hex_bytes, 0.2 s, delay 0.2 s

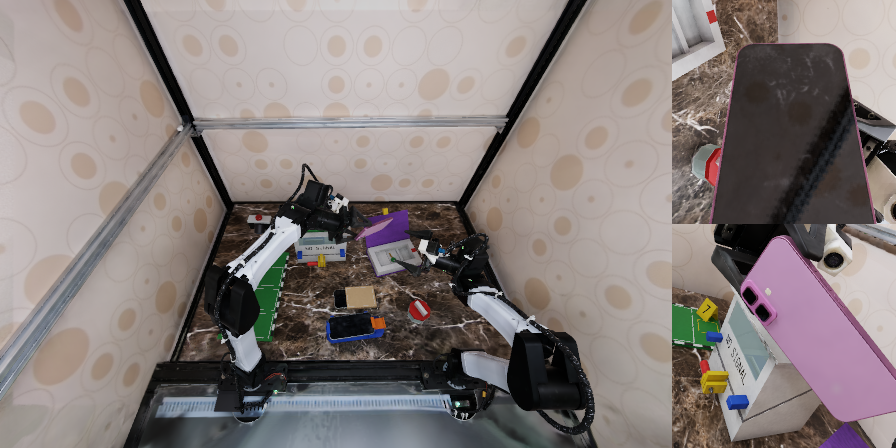R 212 630 438, -90 4 43, 38 -43 82, 94. L 78 593 477, 89 46 8, 46 -89 -2, 71. Camera 887, 0 76 64, 100 0 0

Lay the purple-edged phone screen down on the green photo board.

8407138C587690368E00275473474C7877B166E5E0
